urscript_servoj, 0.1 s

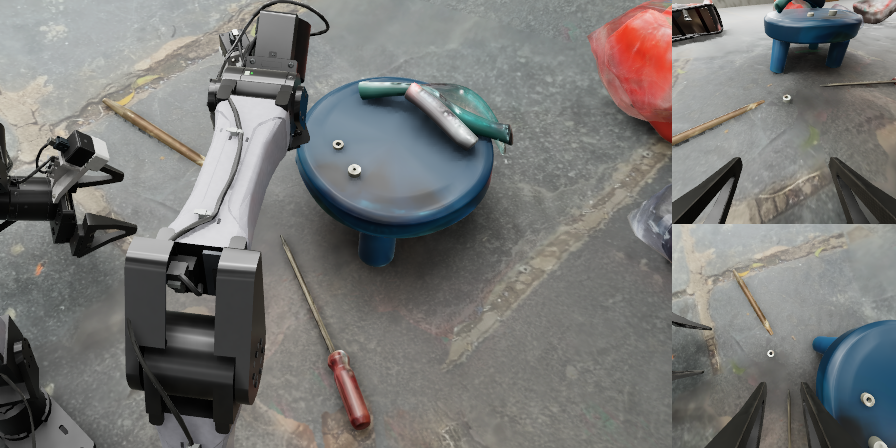R joints 34 118 109 -47 -17 -25, 405 166 167, 26 54 -80, 90 -45 -1, 36. L joints 55 93 37 -20 63 76, 264 294 58, 78 -42 -46, -48 -88 0, 92. Camera 13 -320 856, 43 38 -82, 66 -75 0
servoj([0.5937, 2.0579, 1.8946, -0.8285, -0.3002, -0.4305]) # right
rq_move(154) # right
servoj([0.9599, 1.6262, 0.6477, -0.3543, 1.0944, 1.3186]) # left
rq_move(0) # left

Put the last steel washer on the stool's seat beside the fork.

servoj([0.6729, 2.0421, 1.9020, -0.6960, -0.2468, -0.3282]) # right
